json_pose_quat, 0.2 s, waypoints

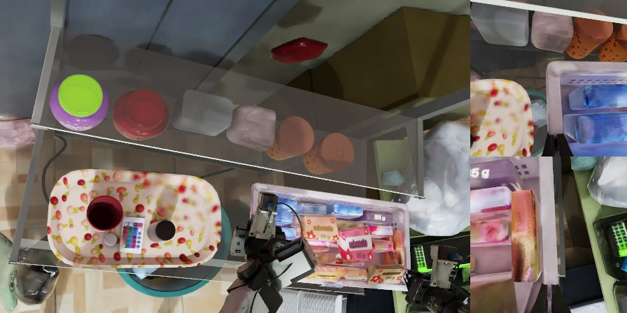R 304 -547 226, 50 0 -87, -2 -100 -2, 5. L 383 -158 184, 68 -16 -72, 0 -98 21, 5. Camera 261 245 1071, 26 -35 -90, 10 -92 39
{"right": {"position": [0.304, -0.547, 0.226], "rotation": [0.005, -0.966, 0.011, -0.258], "gripper": 0.005}, "left": {"position": [0.383, -0.158, 0.184], "rotation": [0.100, 0.926, 0.038, 0.363], "gripper": 0.005}}

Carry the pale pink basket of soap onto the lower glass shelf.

{"right": {"position": [0.300, -0.557, 0.158], "rotation": [0.058, -0.971, 0.007, -0.231], "gripper": 0.000}, "left": {"position": [0.381, -0.168, 0.146], "rotation": [0.056, 0.928, 0.029, 0.368], "gripper": 0.000}}
